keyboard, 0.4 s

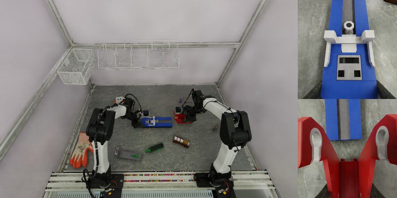R 230 816 485, -46 89 6, 3 -5 100, 49. L -42 858 479, 70 71 0, 0 0 -100, 72. Camera 881, -1 78 63, 100 1 0

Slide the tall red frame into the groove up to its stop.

R> a9 r1 w3 e1 x42 L> x40
